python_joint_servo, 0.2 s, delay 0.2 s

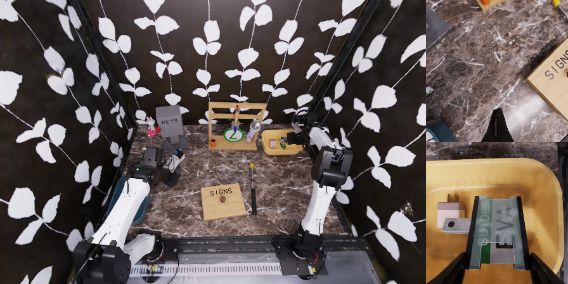R joints -14 128 109 -46 -6 -11, 526 -414 90, 44 0 -90, -2 -100 -1, 69. L joints -7 62 53 -49 16 23, 266 222 170, 45 -34 -82, -58 -81 2, 0. Camera -131 74 873, 64 -2 -77, -1 -100 1
right.servo_j([-0.236, 2.228, 1.911, -0.809, -0.109, -0.199])
right.gripper.move(0.069)
left.servo_j([-0.116, 1.085, 0.933, -0.854, 0.283, 0.405])
left.gripper.move(0.000)

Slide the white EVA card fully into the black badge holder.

right.servo_j([-0.240, 2.254, 1.828, -0.660, -0.093, -0.201])
right.gripper.move(0.058)
left.servo_j([-0.115, 1.074, 0.930, -0.843, 0.268, 0.409])
